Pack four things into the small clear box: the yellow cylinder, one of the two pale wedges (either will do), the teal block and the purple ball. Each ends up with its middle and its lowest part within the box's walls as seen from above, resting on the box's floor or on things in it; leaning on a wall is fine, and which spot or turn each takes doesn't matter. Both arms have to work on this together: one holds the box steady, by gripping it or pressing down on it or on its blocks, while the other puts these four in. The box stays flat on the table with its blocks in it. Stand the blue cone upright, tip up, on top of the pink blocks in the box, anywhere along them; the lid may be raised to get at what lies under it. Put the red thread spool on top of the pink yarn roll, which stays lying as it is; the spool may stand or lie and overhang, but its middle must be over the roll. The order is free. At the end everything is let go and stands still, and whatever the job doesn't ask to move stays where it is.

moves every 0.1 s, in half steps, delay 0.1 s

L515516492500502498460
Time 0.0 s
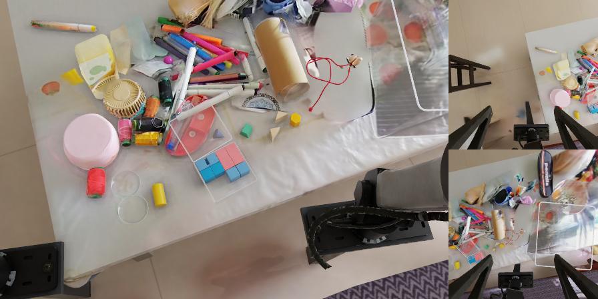C568 R566600349501590544600496506093 L391601328499587550599496509093

L532530483497504494460
L548548472497506492474
L560548468499506492495
L562548468501506492500
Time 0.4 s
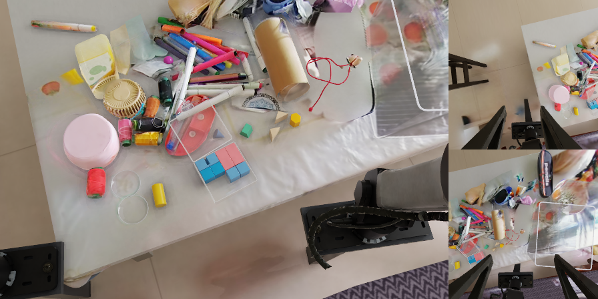C568 R566600349501590544600496506093 L395606326501588547600495507052

L544530481503502493500
L540532482501500494500
L546540481501502494500
L557552473499504492500
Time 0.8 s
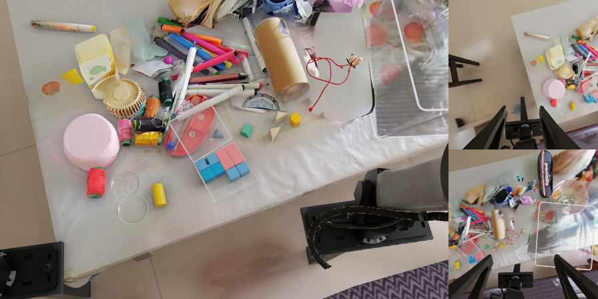C568 R566600349501590544600496506093 L404614320507589545600491503050

L541536477
L540534482501498494500
L544540481501498494500
L554554471497502494500
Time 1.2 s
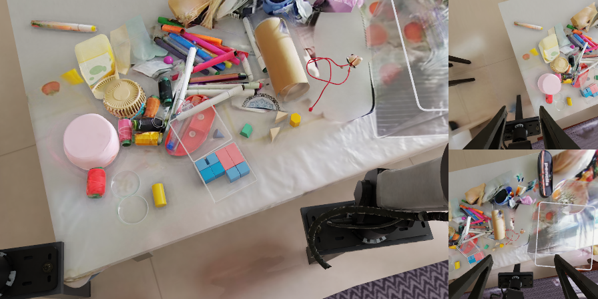C568 R566600349501590544600496506093 L412621316512589543599488499050

L537538478
L538536482501498496500
L542542481501496496500
L554554471499500496500
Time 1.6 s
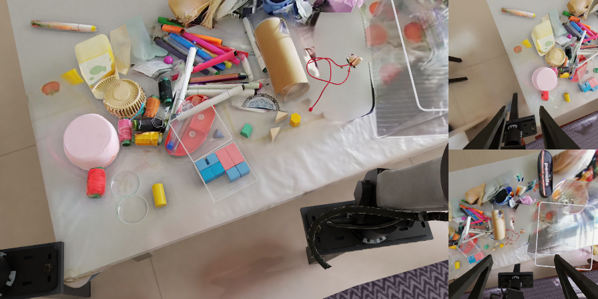C568 R566600349501590544600496506093 L419628312515590541599486496050

L535538480
L534536485499494496500
L538540484501494496500
L551556474499498496500
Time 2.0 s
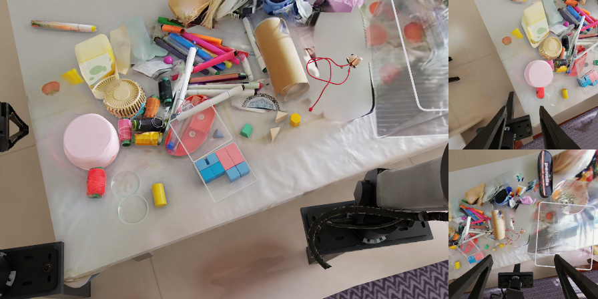C568 R566600349501590544600496506093 L428636307518591538598484492050

L535540480
L534538487501492496500
L540540486501494496500
L547550479
